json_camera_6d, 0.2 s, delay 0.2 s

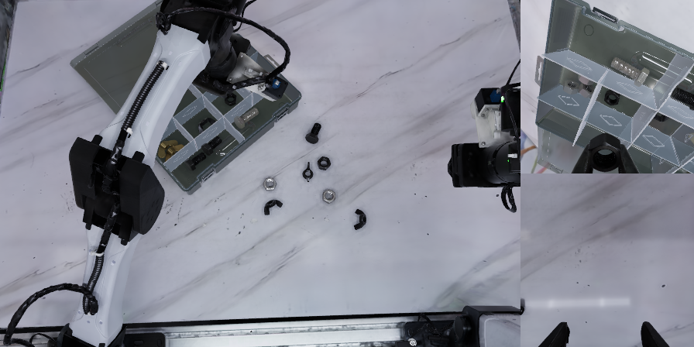R 349 -10 806, 0 4 100, 100 -3 0, 59. L -55 -170 876, 12 13 98, -42 90 -7, 23. Camera 901, 0 -33 -94
{"right": {"position": [0.349, -0.010, 0.806], "rotation": [-0.026, -0.999, 0.043, 1.000, -0.026, -0.004], "gripper": 0.059}, "left": {"position": [-0.055, -0.170, 0.876], "rotation": [0.897, 0.409, -0.164, -0.425, 0.903, -0.071], "gripper": 0.023}}

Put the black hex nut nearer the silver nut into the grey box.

{"right": {"position": [0.352, 0.012, 0.814], "rotation": [-0.054, -0.995, 0.085, 0.999, -0.053, 0.013], "gripper": 0.060}, "left": {"position": [-0.064, -0.156, 0.951], "rotation": [0.785, 0.598, -0.162, -0.617, 0.778, -0.121], "gripper": 0.007}}
